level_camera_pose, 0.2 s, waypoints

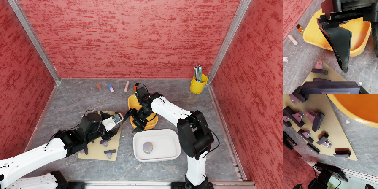R -64 758 405, -63 75 -19, 72 47 -50, 65. L -132 707 398, 49 55 68, 53 43 -73, 58. Camera 888, 0 77 63, 100 0 0
R484690351437575481572547450065 L467677350549555568553543427058

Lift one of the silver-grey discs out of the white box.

R500692342466594493594533491066 L467677350549555567552543427017
